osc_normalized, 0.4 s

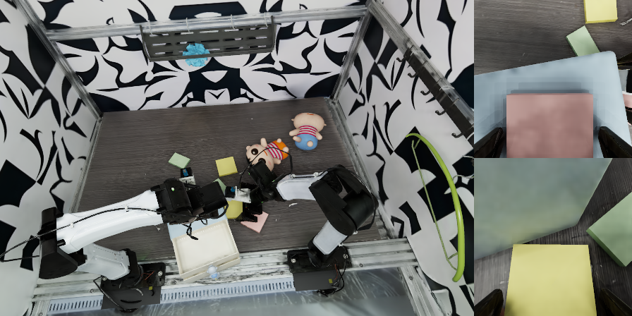R 201 -58 20, 2 63 -77, 100 -6 -3, 88. L 146 79 176, 42 2 -91, 9 -100 2, 87. Camera -170 -38 909, 55 -3 -83, -8 -100 -2

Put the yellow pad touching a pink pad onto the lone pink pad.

[0.000, 0.000, 0.000, 0.000, 0.000, 0.000, -0.99, 0.180, 0.048, 0.206, -0.039, 0.042, 0.186, -0.75]
